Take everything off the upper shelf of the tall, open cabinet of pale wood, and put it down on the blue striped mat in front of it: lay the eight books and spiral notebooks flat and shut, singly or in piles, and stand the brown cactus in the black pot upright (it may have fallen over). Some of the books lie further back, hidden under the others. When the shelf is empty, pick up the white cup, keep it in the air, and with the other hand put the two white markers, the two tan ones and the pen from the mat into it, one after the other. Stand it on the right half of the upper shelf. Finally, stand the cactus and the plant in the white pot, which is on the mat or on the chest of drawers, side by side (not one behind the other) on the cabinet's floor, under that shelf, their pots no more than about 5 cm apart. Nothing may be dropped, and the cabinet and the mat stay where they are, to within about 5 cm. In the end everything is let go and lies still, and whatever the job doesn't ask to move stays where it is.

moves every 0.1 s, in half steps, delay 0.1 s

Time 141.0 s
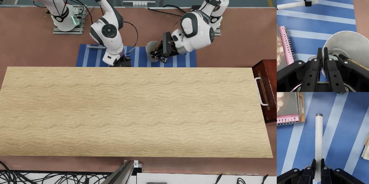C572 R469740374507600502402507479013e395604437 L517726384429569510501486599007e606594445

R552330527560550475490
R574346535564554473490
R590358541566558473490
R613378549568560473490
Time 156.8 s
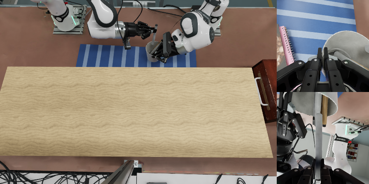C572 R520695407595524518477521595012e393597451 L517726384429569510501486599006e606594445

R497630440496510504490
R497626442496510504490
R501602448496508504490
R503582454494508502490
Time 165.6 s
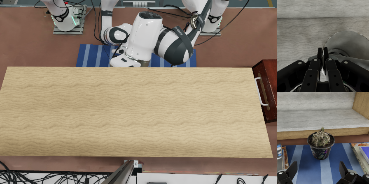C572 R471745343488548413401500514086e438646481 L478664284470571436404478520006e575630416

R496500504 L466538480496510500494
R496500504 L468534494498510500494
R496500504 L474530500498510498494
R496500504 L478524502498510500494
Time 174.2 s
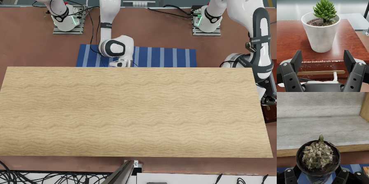C572 R471740320490548413401500511068e439649463 L666693315596529498498501400076e596611419

R547432423502480500490 L500502502500500502512
R533474400502486500490
R525508384500488502490
R525528378500490502490
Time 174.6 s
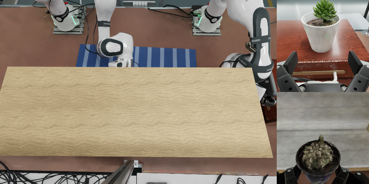C572 R475727310496549413400500505068e435641455 L666693315596529498498500400089e596611419

R527532378500490500490
R531532378498492500490
R531538400496492502490
R531548424496494502490
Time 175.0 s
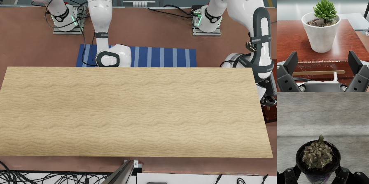C572 R474727293498550414400501503068e431644438 L666693315596529498498500400089e596611419

R531560456496494504490
R532568480496496504490
R530568494496496504490
R526564498496496504490
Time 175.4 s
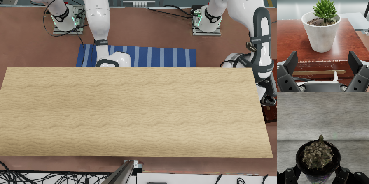C572 R475730285498550413400501502068e429648431 L666694315596530498498501400089e596611419

R522558498
R520554498
R518546496
R518540496
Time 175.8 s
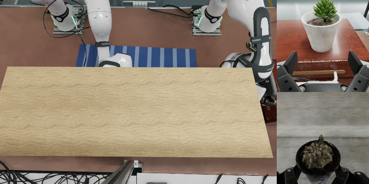C572 R476733286498550413400500502068e429650430 L666694315595530498498500400089e596611419

R516538496
R516536496
R514536496
R512538496
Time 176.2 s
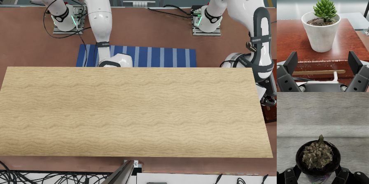C572 R477733285499550413400501502068e430652430 L666694315595530498498500400089e596611419

R506538498
R500536502
R496526504
R494512504
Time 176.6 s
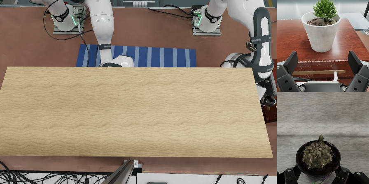C572 R478737285499548412400500501068e430656430 L666694315595530498498500400089e596611419

R496500504
R496498506
R496498506
R494498506
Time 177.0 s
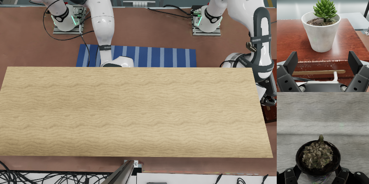C572 R478738284499548412400499500068e431658430 L666694315595530498498500400089e596611419

R494500506
R494500506
R496498506
R496498504
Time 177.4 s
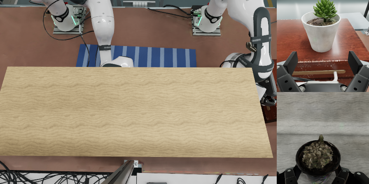C572 R478738284500548412400499500068e431658430 L666694315595530498498500400089e596611419

R496498504
R498498504
R498498504
R498498504
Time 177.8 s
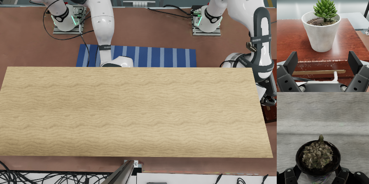C572 R478739285499548412400499500068e431657430 L666694315595530498498500400089e596611419

hold
hold
hold
hold
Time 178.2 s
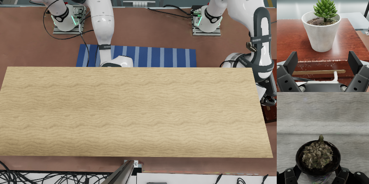C572 R477738285499548412400499501068e431657431 L666694315595530498498500400089e596611419

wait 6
R500502496 L522508502
R500506496 L542516504
R500506496500500500514 L564522503
R500506496500500500514 L580524503
R500500514500500500514 L584518501498502494500
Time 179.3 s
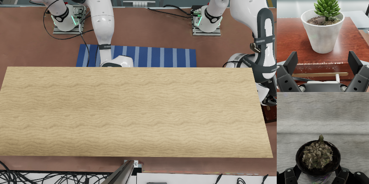C572 R478738285499549413400500501070e431656431 L671696316595532499499501400089e598611419

R500496534500500500510 L582512497498504492500
R499490558 L574506493498504490500
R499482578 L568504489498504490500
R495470604 L546500487498504490500
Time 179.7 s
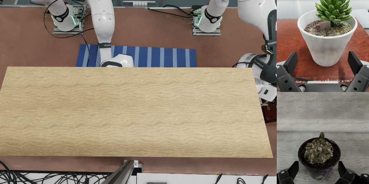C572 R479738289500549413400500500082e432655434 L682699317594534500500501400089e601610417

R491462624 L528498486498504488500
R459446630 L514496486498506488500
R427432627 L508494486498506488500
R391418609 L508496486498506488500
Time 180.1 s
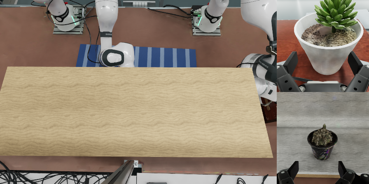C572 R479734305500549413400500500082e437649450 L686699317594534500500501400089e602611416

R367412594 L508496488498504488500
R365412578500502500505 L506498490498504490500
R373416569500502500505 L504498492500502492500
R401428557500502500506 L500496494500502496460
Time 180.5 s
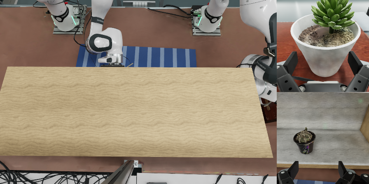C572 R461723318499549413400499500084e438643467 L687699316595530498498500400089e602612415

R429438547 L498494496500500498460
R464454528 L498492496498500500460
R490462514 L500492496500500500460
R506468502 L502494498500500500460
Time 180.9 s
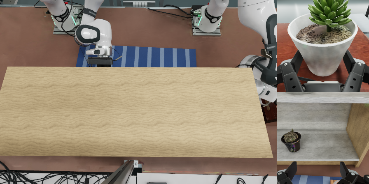C572 R448718325498550413400500502088e437640475 L687699316596529497497500400075e601613415

R514468496 L500496498500500500460
R516468494
R516468494496496500500
R516470494
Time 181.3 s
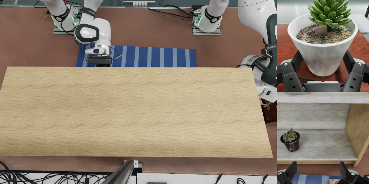C572 R448717326498550413400499502088e436640476 L687699316596529497497500400075e601612415

R514478496
R512490496
R506498498
R502502498
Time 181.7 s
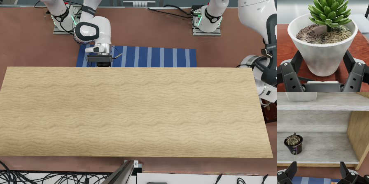C572 R449714326499549413400500501088e436639477 L687699316596529497497500400075e601612415

hold
R500502498
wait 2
R498502498
R498504498
R498502498
R498502498
R498502496
R498502496 L500474502
L498450504
L456450517500510502490
L412460533500520502490
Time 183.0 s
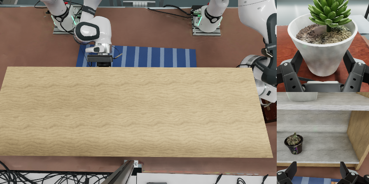C572 R450714326499549413400500501088e436639477 L686696315596528497496500400075e601611416

L365488554500532504490
L337514574500538504490
L325532584498540506490
L327540588498540508490
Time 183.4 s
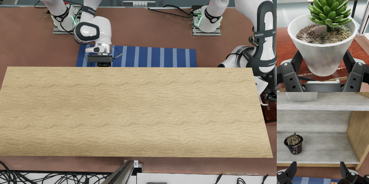C572 R449714325499549413400499501088e436639477 L668693317595526481480502402075e600604426

L333540582498540508490
L337538576498540508490
L339536568498540506490
L339534562498540506490
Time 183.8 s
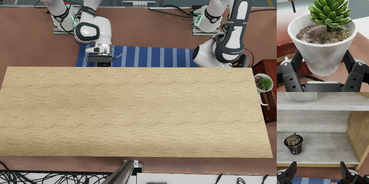C572 R449714325499549413400499501088e436639476 L641700325588528461459502409075e600598437

L339532554498540504490
L339532546498540504490
L340530538496540504490
L340530530496540504490
